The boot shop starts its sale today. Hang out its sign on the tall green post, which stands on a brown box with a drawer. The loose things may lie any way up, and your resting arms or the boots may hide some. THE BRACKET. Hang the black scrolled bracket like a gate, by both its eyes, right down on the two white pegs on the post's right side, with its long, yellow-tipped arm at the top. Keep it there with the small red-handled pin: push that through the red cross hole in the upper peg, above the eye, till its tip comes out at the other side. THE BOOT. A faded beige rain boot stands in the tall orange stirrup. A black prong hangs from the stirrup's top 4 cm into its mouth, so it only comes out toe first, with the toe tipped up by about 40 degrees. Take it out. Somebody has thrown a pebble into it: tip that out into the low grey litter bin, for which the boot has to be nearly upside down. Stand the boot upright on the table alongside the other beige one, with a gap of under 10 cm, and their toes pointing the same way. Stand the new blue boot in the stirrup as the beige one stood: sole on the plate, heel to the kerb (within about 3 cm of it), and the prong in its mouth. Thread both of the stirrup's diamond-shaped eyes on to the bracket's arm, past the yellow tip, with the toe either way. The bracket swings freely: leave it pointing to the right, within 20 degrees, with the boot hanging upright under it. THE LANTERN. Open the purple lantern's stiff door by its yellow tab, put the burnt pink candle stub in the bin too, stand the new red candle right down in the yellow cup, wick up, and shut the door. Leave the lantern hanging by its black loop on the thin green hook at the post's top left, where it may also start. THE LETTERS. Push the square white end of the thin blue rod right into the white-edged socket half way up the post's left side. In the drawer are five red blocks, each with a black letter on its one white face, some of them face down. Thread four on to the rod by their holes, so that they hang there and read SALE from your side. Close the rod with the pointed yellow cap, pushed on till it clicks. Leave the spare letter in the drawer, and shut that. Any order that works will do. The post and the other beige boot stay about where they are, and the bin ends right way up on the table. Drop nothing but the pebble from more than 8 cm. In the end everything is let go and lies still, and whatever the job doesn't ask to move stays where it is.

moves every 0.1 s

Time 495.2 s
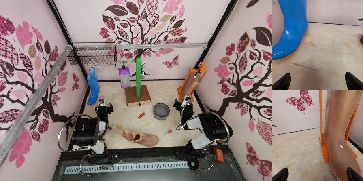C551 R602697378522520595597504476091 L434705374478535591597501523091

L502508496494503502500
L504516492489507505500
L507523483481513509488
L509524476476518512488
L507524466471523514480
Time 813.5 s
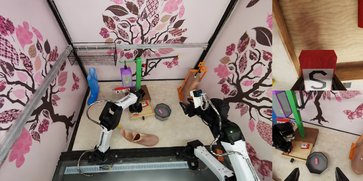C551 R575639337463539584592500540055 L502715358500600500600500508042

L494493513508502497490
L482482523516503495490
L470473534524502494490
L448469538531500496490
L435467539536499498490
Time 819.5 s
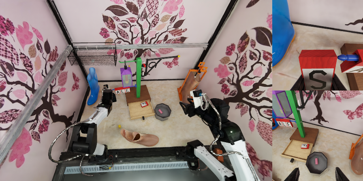C551 R575639337463539584592500540055 L447686386485551585598494520042

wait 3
L501500500
L501499500500500501490
L502499501
L504499501
L504499502499500501490
L505499502
L505500502499500502490
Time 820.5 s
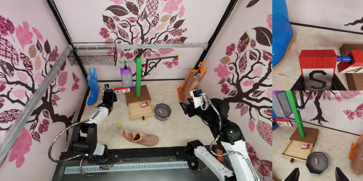C551 R575639337463539584592500540055 L449685387485551585598496520042

L506501502
L508500502
L508499503
L508498503
L506498503500499501490
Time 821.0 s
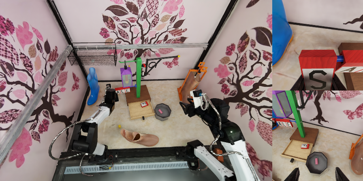C551 R575639337463539584592500540055 L452685387485552584598497520042

L507498503
L508498504
L507498504
L507498504
L507498503
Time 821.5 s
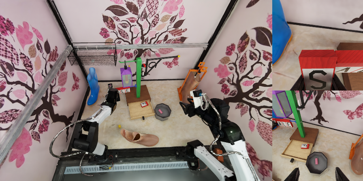C551 R575639337463539584592500540055 L454685387483552584598498521042

L509498503
L510498504
L511498504
L510498504
L510498504
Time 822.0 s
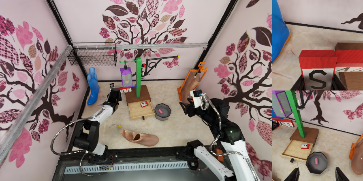C551 R575639337463539584592500540055 L457685388483552584598498521042

L510498504
L510498504
L511498504
L511499504
L509499504
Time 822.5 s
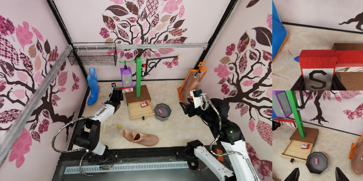C551 R575639337463539584592500540055 L461685389483551584598498521042

L509499503
L509499503501501500490
L508499503
L507499503
L505499503
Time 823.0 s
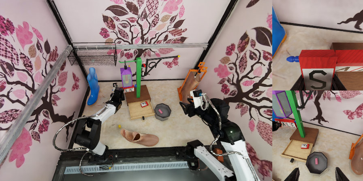C551 R575639337463539584592500540055 L463685389483552584598499520042

L504498503
L503498503
L503498503
L503498503
L503498503
L502498502
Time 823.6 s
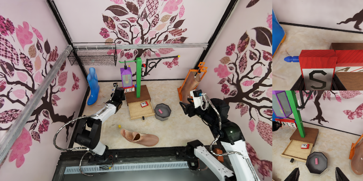C551 R575639337463539584592500540055 L464685390484551584598499520042

L501498502
L500498501
L500498501
hold
hold
hold
